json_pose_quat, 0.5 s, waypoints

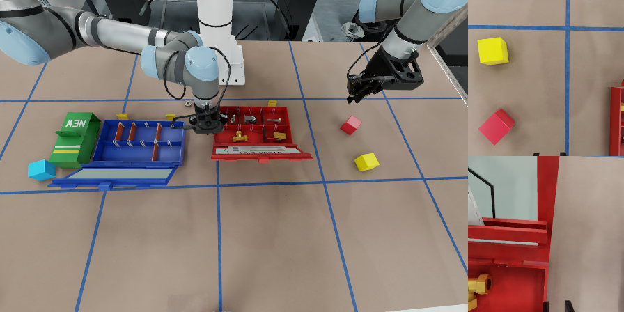R 403 -29 65, 0 0 -100, 5 -100 0, 19. L 386 448 218, 0 0 -100, -1 -100 0, 24. Camera 803 7 704, -41 7 -91, 5 100 5
{"right": {"position": [0.403, -0.029, 0.065], "rotation": [0.000, -1.000, -0.026, 0.002], "gripper": 0.019}, "left": {"position": [0.386, 0.448, 0.218], "rotation": [0.000, 1.000, -0.007, 0.002], "gripper": 0.024}}

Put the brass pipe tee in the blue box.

{"right": {"position": [0.381, 0.081, 0.070], "rotation": [-0.001, -0.999, -0.039, 0.002]}, "left": {"position": [0.386, 0.448, 0.219]}}
